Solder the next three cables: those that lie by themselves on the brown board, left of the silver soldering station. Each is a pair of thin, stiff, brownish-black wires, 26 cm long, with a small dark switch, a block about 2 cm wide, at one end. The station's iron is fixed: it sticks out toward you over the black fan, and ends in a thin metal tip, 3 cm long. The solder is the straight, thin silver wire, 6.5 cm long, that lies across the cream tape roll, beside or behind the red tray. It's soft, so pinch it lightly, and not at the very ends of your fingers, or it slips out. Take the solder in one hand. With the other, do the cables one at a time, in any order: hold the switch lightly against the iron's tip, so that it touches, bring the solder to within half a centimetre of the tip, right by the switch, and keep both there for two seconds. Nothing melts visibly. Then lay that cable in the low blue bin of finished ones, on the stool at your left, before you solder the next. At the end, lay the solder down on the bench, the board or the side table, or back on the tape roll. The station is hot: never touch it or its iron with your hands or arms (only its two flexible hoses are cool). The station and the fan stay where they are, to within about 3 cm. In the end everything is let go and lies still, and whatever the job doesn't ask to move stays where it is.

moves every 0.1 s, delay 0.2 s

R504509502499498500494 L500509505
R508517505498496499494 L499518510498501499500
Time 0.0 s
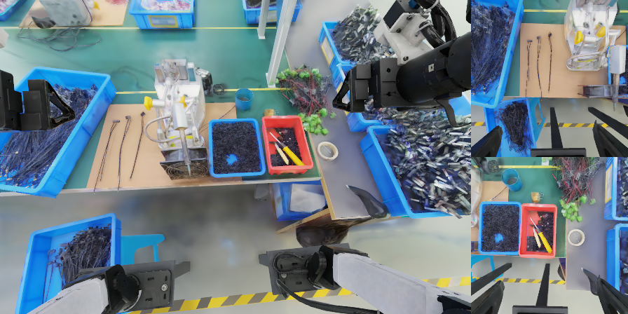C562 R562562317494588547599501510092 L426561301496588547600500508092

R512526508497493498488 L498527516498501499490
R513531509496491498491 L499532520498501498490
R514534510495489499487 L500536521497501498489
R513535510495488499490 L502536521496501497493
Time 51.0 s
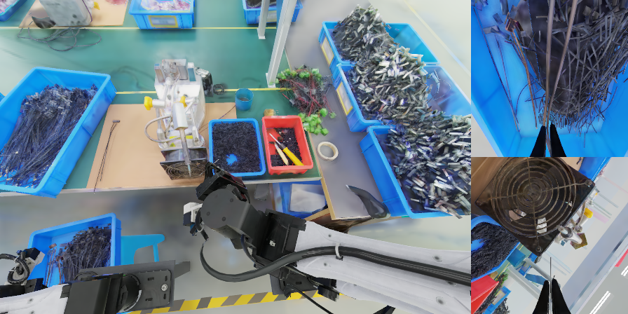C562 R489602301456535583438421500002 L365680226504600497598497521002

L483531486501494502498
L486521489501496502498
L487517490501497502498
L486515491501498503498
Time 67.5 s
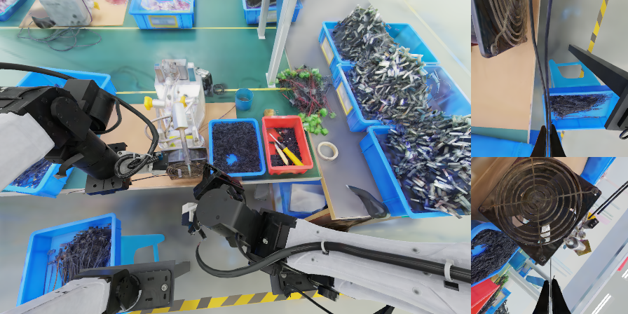C562 R487605302456536582437422501002 L442610290498600498521499402002

R489496505 L505505500499496500499
R490496504 L505504500499497500499
R491495504 L505504501499497500499
R493495503 L505503501499497500499
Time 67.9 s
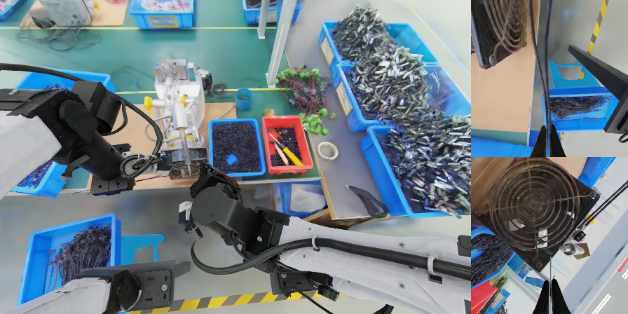C562 R485605302456536582437422501002 L444610291498600499521499402002

R493494503 L505503502499496500499
R493494503 L505502502499496500499
R493494503 L504502503499496500499
R495496503 L503502503499497500499
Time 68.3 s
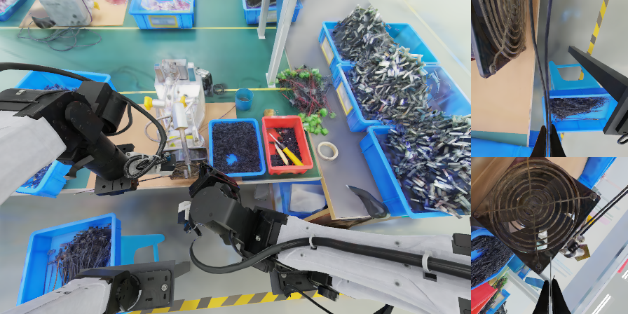C562 R485605303456536582437422501002 L446610291498600499521499402002

R498498502 L503502504499497500499
L502502504499497500499
L502502504499497500499
L502502504
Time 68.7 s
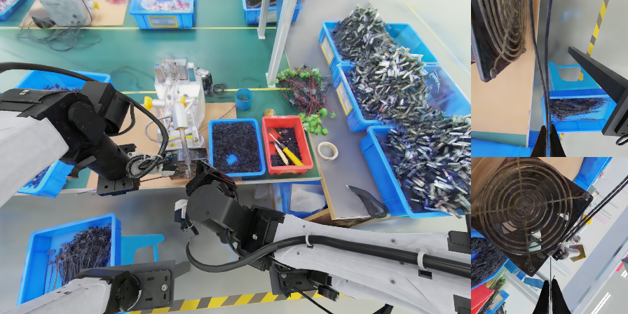C562 R483604303456535583438421500002 L446610290498600499521499402002

L502502504
L501502504
L501501504
L502499504
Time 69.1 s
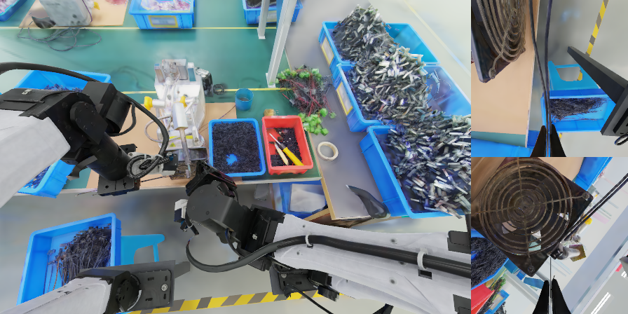C562 R483604303456535583438421500002 L446611290498600497522498403002

L502499503
L502499502
L502499501
L502499501
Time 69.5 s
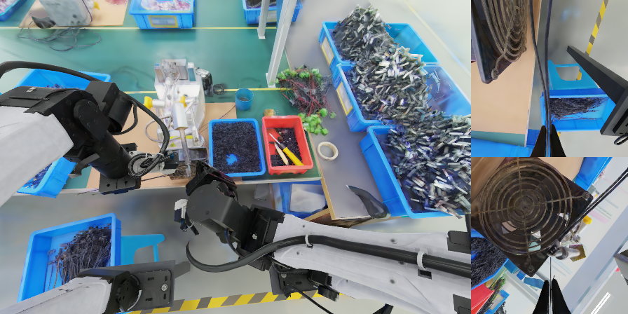C562 R483604303456535583438421500002 L446611291497600497524498403002

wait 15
R510499498 L491499497
R520498497 L481498494
R534498496498502502500 L469499488500497500499
R547502498495505502500 L458499482500496503499
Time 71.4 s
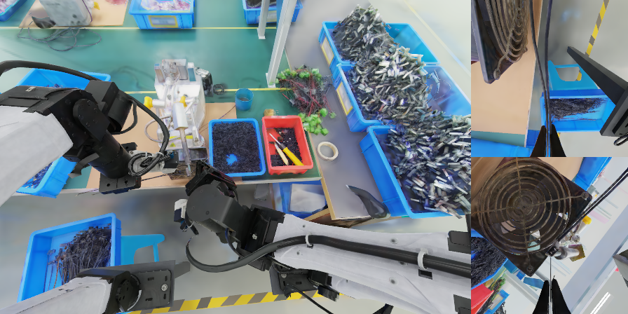C562 R483604303456535583438421500002 L446611291498600497524498403002

R550506500491510504500 L452503474499493505499
R547506502489513508500 L452509467497491506499
R545507503487517512500 L453513462495490506499
R546509503485519513500 L454514461494489506499
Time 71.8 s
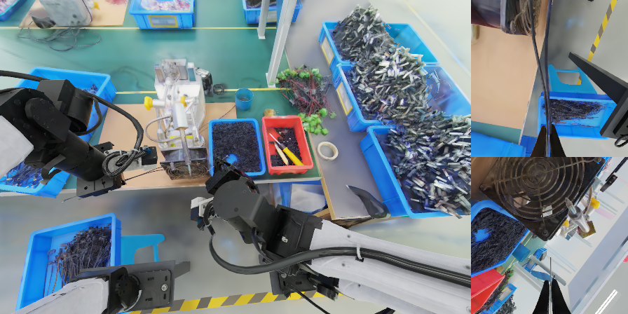C562 R496601304460537584440420507002 L437609289504600502534500406002

R545509504485520515500 L455514461494488507499
R542504505486520517500 L457515462494488506499
R539500505486520518500 L457514461494488506499
R537497505486520518500 L458514460493487506499
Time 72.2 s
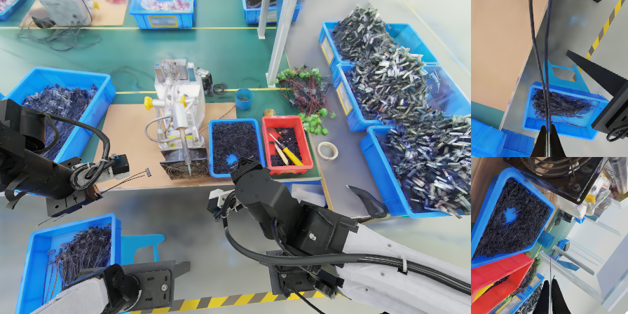C562 R509603305471546584448419527002 L426611282505600502548499412002

R534494506487520519500 L459514459493488505499
R534495505488520518500 L461515458493488504499
R534497505488519518500 L462516457492488504499
R533499505488519517500 L465518457491488502499
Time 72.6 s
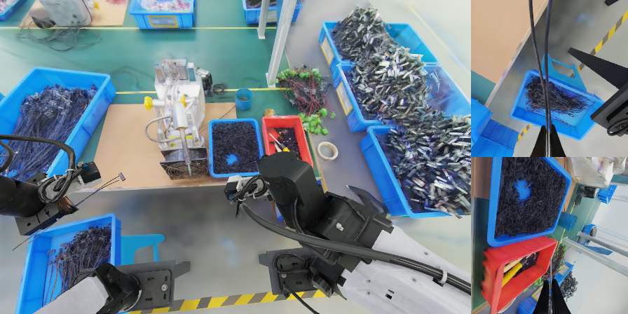C562 R525603308486558580469420552002 L412613274503600505566501425002

R532500506487518517500 L467520456490487501499
R531502507487517517500 L468522456490487500499
R529505508487517516500 L470523456490487500499
R528507507486516516500 L471524456490486499499
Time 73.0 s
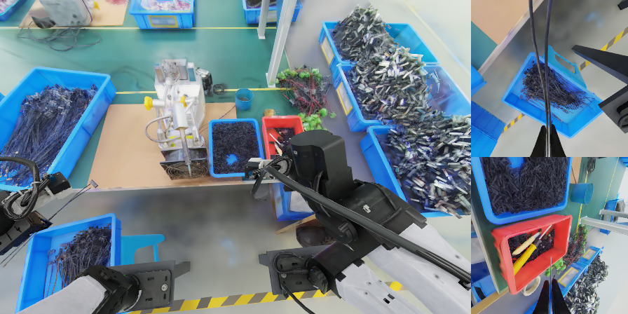C562 R539602311496567574494426567002 L399615266501600506578503438002

R527509507486517516500 L473525457490486499499
R527509508487517516500 L474526457491486499499
R525508510488517515500 L476528458491486499499
R525509510487517515500 L478529458491486498499
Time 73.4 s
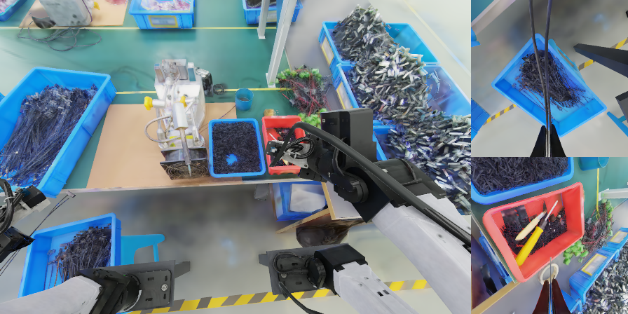C562 R551605315501578563518438576002 L388622258501600505588502453002

R524511510487518515500 L481532459491486497499
R524511511487518515500 L482533460491485498499
R524511511487519515500 L484534461492485498499
R524512512487519514500 L488536461492484497499
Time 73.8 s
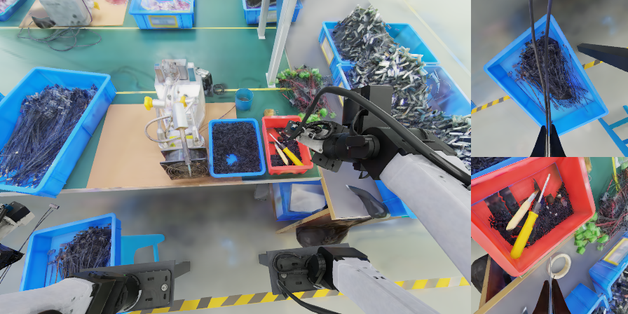C562 R561608320502587550541454579002 L379630250500600505595501468002

R524512512488520514500 L492539462492484496499
R525512512488520514500 L495540463492484496499
R526512511487520514500 L499542465492485495499
R526512512487521514500 L502543465492485495499
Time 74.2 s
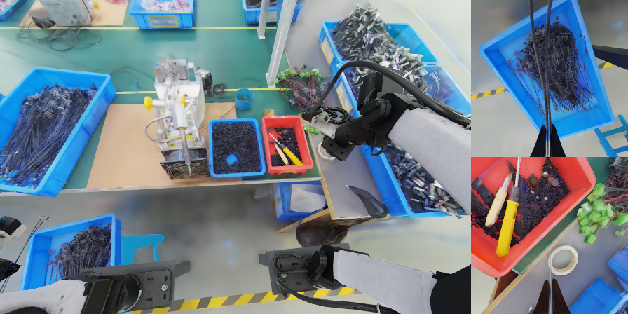C562 R571612325500593536561472574002 L371641243498600505598503482002

R524517512488520513500 L505545466492485494499
R523521511488520512500 L507545466492485494499
R515529505491515510500 L509546466492485494499
R508533501494511507500 L508545466492485494499
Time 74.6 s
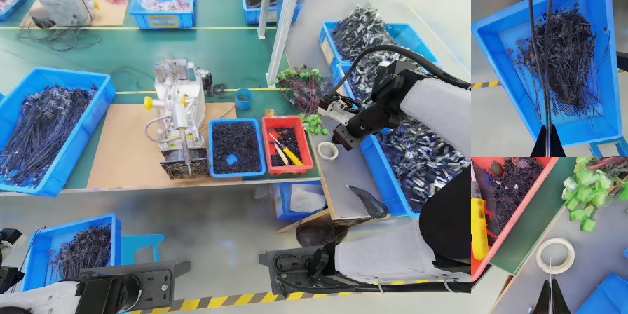C562 R581617331495597523577490563002 L365653238497600505600503496002

R501531498497506505500 L509544466492485494499
R497531493497504504500 L506543467492485494499
R495531487495503504500 L503542467492487495499
R495529484494503504500 L502542467492488496499
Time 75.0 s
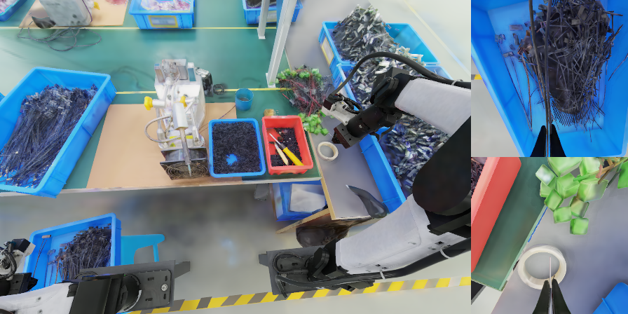C562 R585625335493597521583494556002 L364667233499600505600500509002

R495525485495503504500 L505543468492489496499
R495523486495503504500 L506543468493491495499
R495519486495503504500 L507542469493493495499
R495515485495503504500 L508539471493494495499
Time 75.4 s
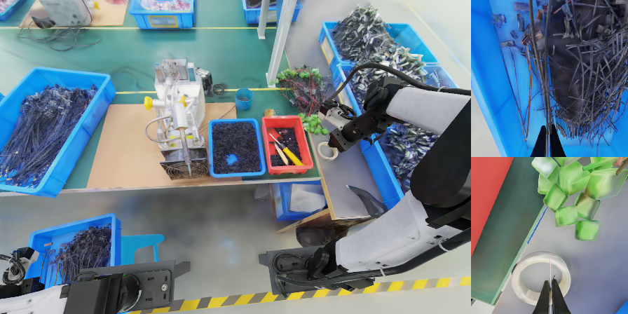C562 R585631335492597521583495556002 L360681228499600505598500519002

R496512485495503504500 L511529475492496495499
R496511486495503503500 L512525477492497495499
R496511487496502503500 L511522477492498496499
R495510487496502503500 L511522477492498496499
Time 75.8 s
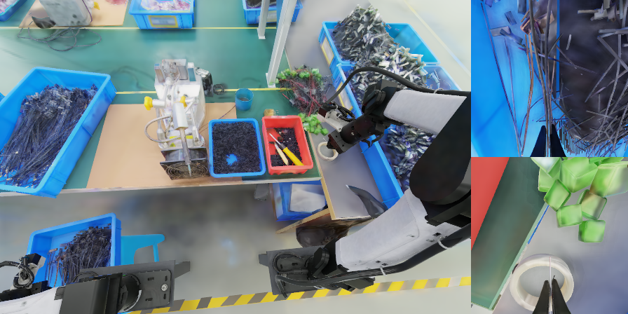C562 R585633335492598520583495555002 L359691224499600505597499523002

R496508489496502503500 L514520477493498495499
R498505494498502502500 L515515479493498495499
R499503496 L514513479492499495499
R499502497 L514513480492499496499
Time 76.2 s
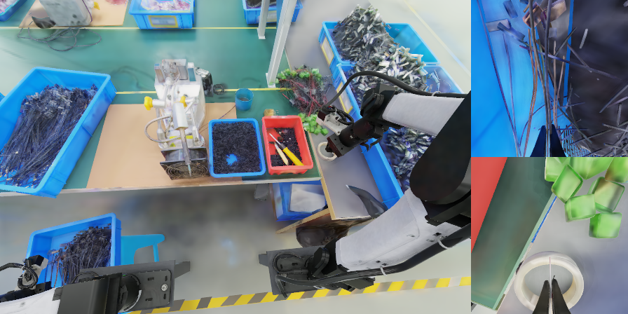C562 R584635332490598518584498554002 L357696223499600505597500524002

L514515480492499495499
L517516480493499495499
L516515479493499495499
L517512480493500495499
